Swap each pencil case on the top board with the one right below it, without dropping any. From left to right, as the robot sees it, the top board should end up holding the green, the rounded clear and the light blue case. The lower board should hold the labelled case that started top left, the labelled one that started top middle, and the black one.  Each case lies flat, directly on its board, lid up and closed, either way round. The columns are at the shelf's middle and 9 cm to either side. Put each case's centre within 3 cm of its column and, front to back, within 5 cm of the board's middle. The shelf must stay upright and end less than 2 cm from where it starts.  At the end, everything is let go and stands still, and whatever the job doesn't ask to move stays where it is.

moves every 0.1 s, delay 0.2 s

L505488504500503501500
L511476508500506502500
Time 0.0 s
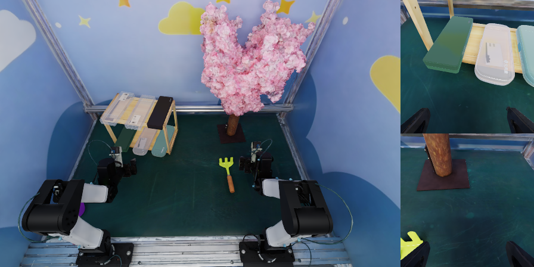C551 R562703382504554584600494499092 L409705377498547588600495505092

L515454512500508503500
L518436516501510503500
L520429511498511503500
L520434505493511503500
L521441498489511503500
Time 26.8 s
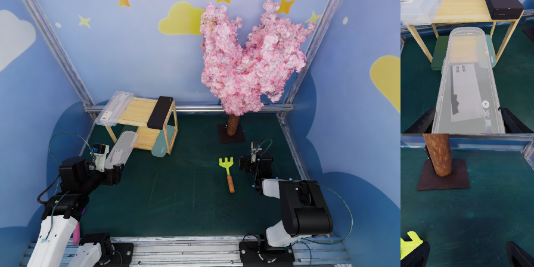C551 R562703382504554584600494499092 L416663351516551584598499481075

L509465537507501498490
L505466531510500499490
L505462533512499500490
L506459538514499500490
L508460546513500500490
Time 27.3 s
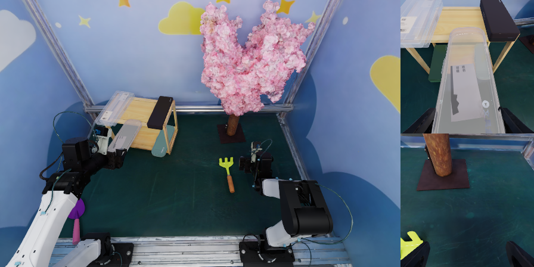C551 R562703382504554584600494499092 L418657362519554582598496480075

L505465538513500500490
L505466537513499500490
L507465539514499500490
L509465547515500500490
L507466538514500499490
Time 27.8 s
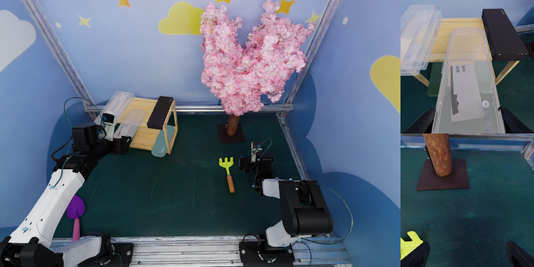C551 R562703382504554584600494499092 L421655376519553582598497479075

L504472537513498499490
L503476539513497499490
L503480545513497500490
L502480538512497500490
L499482532511497500490
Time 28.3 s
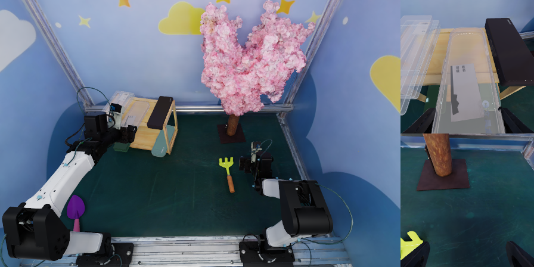C551 R562703382504554584600494499092 L423657391518552583598498480075

L498480527511497500490
L498480526511498500490
L497482522509498500490
L497485518508498500490
L498488515507499501490
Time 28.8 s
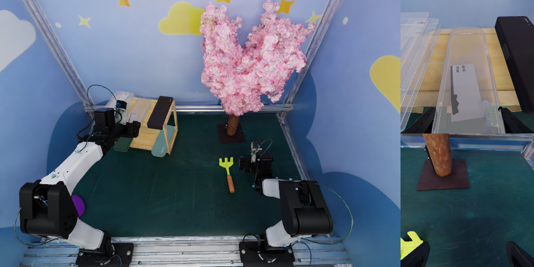C551 R562703382504554584600494499092 L422663401516552584598499483075

L498490513506499501490
L498492512505499501490
L498493510504499501490
L499495506503500500490
L500497502502500500490
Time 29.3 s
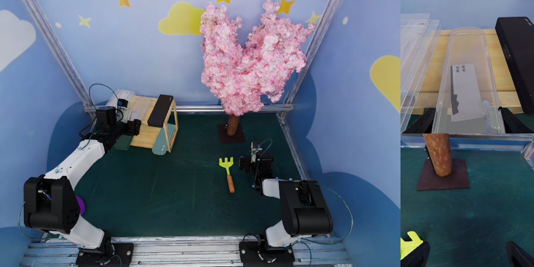C551 R562703382504554584600494499092 L422663404515551585598500483075

L501498500501501500490
L501498500
L501498500
hold
hold
L500498500
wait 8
L500498500501500500518
L500498500501500500518
L500498500500500500516
hold
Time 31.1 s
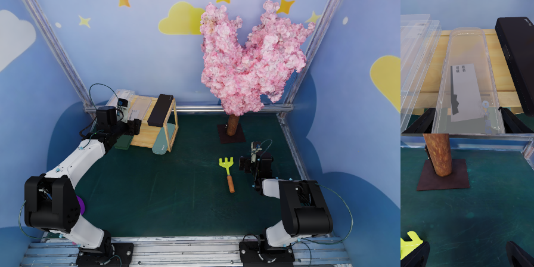C551 R562703382504554584600494499092 L422663405515550585598500483083

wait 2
L500490495
L500481491501500500500
L502470487502499500500
L504456484505499500500
L499440482508501500500
L494432480510504500500
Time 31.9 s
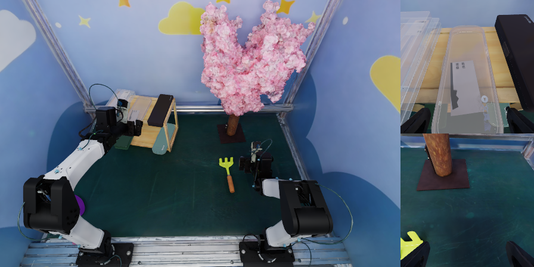C551 R562703382504554584600494499092 L422662403515551584598500483091

L480445482507503499500
L467462485504502499500
L460478488
L461490490498501499500
L463493491498502499500
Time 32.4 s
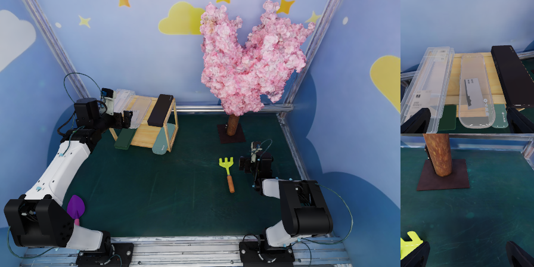C551 R562703382504554584600494499092 L415642398516542590598501482091

L464494493499503499500
L469501497499504500500
L476508500499504500500
L483514503498504500500
L490511503498504500500
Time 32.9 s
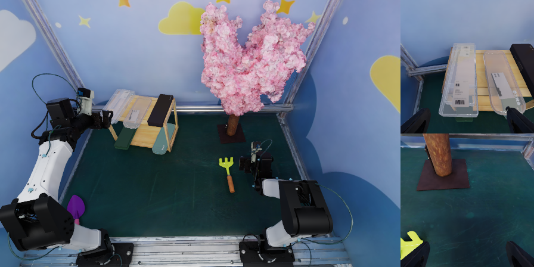C551 R562703382504554584600494499092 L397641396514543589599499485091

L496512504499503501500
L500512505
L501512505499501501500
L501513506
L501513506
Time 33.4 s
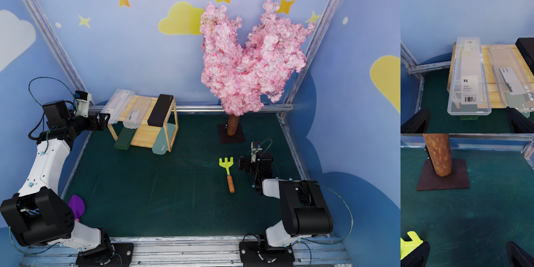C551 R562703382504554584600494499092 L394646397516544588599499483091

L501511504
L501505502
L501498499
L500497499
L500497500
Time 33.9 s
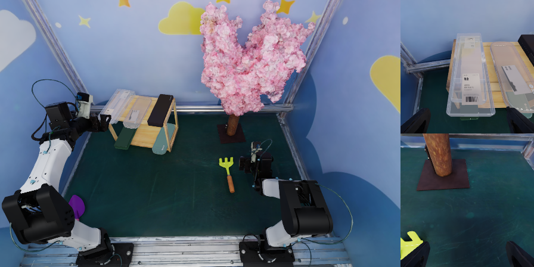C551 R562703382504554584600494499092 L393648398516545588599499483091

L501497500
L501497500
L501497500
L500497499
L500497499
L501497500
L501497500
L500497500
L500497500
L500497500
L500497500
L501501505500499500500
L502506510
L504511514
L504514516
L502514515
L501513513
L501511510
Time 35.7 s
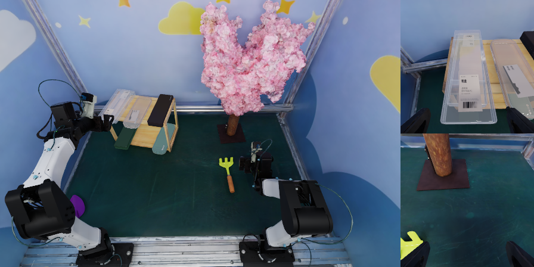C551 R562703382504554584600494499092 L395652401516546587598500482091

L501513509
L501514508
L501515507
L501516506
L501515505
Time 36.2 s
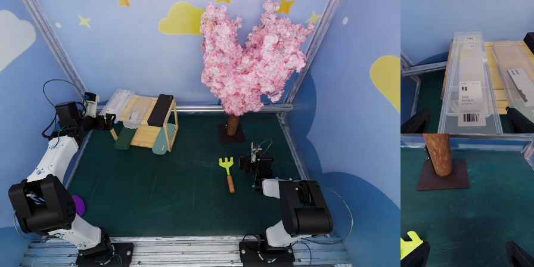C551 R562703382504554584600494499092 L395653404515545588598501482091

L501511502
L501509499498500499500
L501508499
L501508499
L501508499
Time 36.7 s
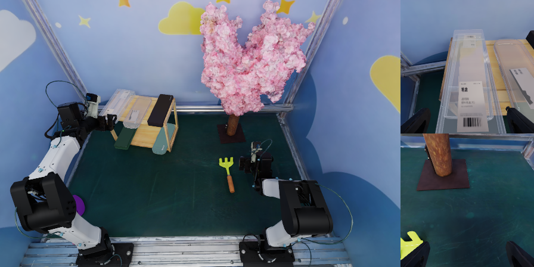C551 R562703382504554584600494499092 L395655405515545588598501483091

L501508499
L501508499
L501508499
L501507499
L501506499
L501504500
L501503500
L501503500
L501503500
L501503499
L501503499
L501502499
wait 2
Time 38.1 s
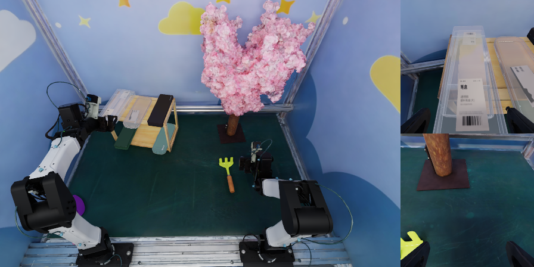C551 R562703382504554584600494499092 L395657405515546588598500483091

hold
L501501500500500499460
L500500500500500499460
L500500500500500500460
L500500500500500500460
L500500500501500500460
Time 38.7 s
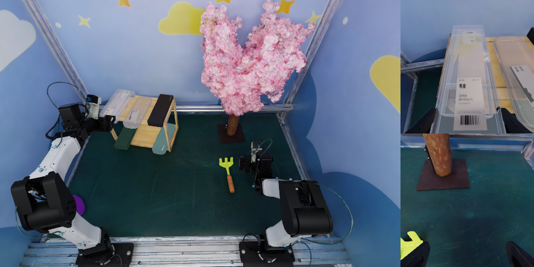C551 R562703382504554584600494499092 L395657405516546587598500483071

L500500500501500500460
hold
hold
hold
hold
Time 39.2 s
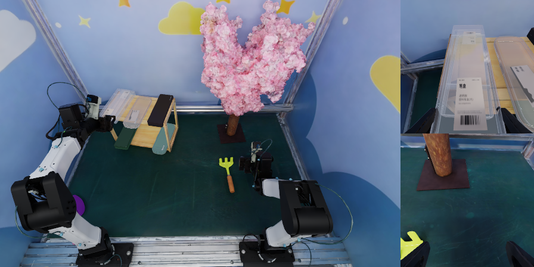C551 R562703382504554584600494499092 L395657405515546588598500483071

L500495491499500499490
L500490483
L498483470500499498490
L499476461501498498490
L497475467502498498490
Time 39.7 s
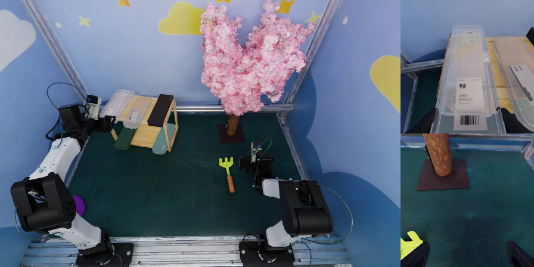C551 R562703382504554584600494499092 L396657403516546587599499483071

L493474466503495499490
L490474465504493500490
L488475458504490501490
L487472456506489502490
L488473455507489502490
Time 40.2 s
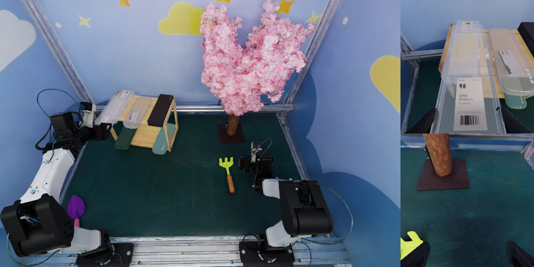C551 R562703382504554584600494499092 L396655389513549586599496487071

L489478456506489502490
L490483456506489502490
L490486456506489502490
L490487456506489502490
L491490457506489502490
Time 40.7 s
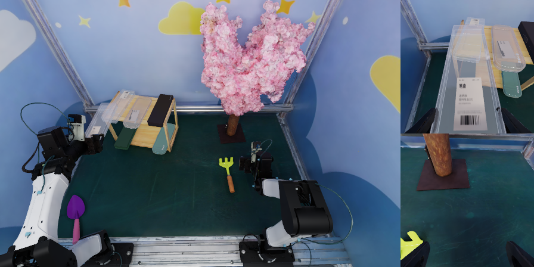C551 R562703382504554584600494499092 L394651371503547588600496498071

L492494457506489502490
L493499458505489501490
L494507462502490502490
L495514467500491502490
L495519471499492502490
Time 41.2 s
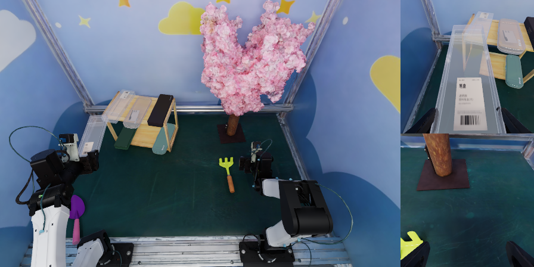C551 R562703382504554584600494499092 L394654353493544589599496510071

L498525481498495503490
L502527492498499505490
L502518499500501506490
L505515511501504506490
L505509521504505506490
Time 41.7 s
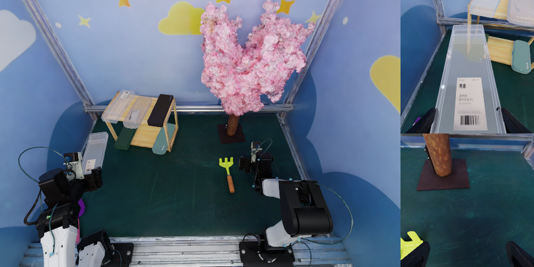C551 R562703382504554584600494499092 L395668343489551585599496515071

L508509529505506506490
L503500524506504505490
L504493529510504505490
L508488536514505504490
L512490542516506504490
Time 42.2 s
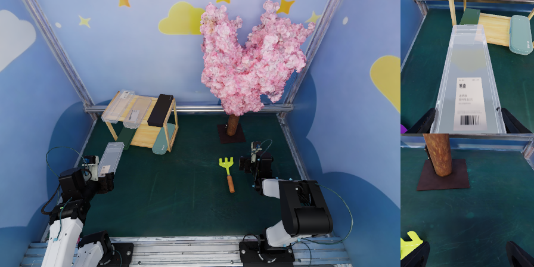C551 R562703382504554584600494499092 L401683347497560580600497506071

L515491546516506503490
L514488549518505502490
L513481550521504502490
L512473554524503502490
L512468556525503501490
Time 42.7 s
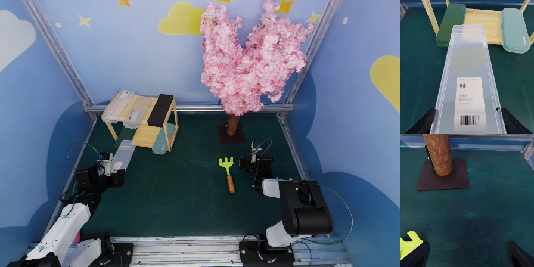C551 R562703382504554584600494499092 L408693358506559580600497495071

L512465558526503501490
L507461546524501501490
L508462547524501501490
L510464551524501500490
L513474555522502500490
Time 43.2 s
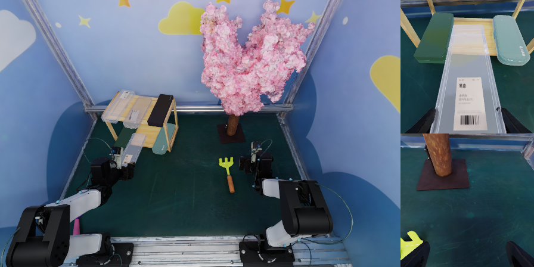C551 R562703382504554584600494499092 L414698371511552585599497488071

L512483553518501500490
L509485551516500500490
L507486551515499501490
L503480540514499501490
L501485534510498501490
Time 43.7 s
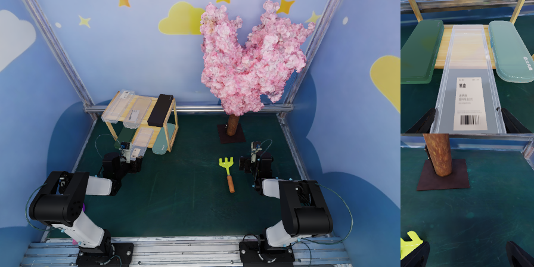C551 R562703382504554584600494499092 L419706385515547587599498484072

L500487529507498501490
L501493529505498501490
L500496525504498501490
L499496521503498501490
L499495520503498501490
